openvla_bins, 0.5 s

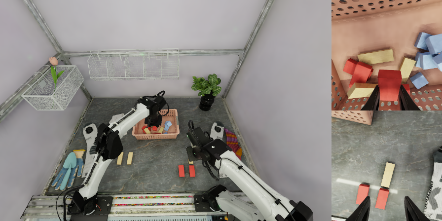R 146 222 677, -6 33 94, 98 -18 13, 51. L -71 96 844, 3 49 87, 99 9 -8, 29. Camera 790, 0 -64 -77

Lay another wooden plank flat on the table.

110 107 128 122 119 123 136 106 126 89 126 129 124 0
